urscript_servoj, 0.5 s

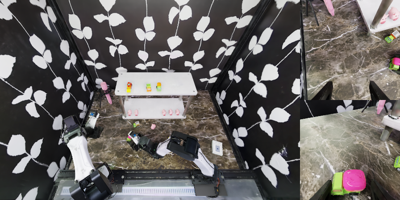R joints 67 131 58 50 9 3, 241 187 17, 51 78 -37, 84 -55 0, 62. L joints 35 60 51 -53 29 42, 245 379 179, 62 -16 -77, -24 -97 0, 57. Camera -110 60 906, 63 -1 -78, 0 -100 1
servoj([1.1625, 2.2808, 1.0172, 0.8772, 0.1533, 0.0587]) # right
rq_move(84) # right
servoj([0.6105, 1.0420, 0.8866, -0.9164, 0.5061, 0.7393]) # left
rq_move(96) # left

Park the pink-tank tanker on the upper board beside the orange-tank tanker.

servoj([1.1672, 2.2886, 1.0343, 0.8823, 0.1506, 0.0538]) # right
rq_move(118) # right
rq_move(94) # left
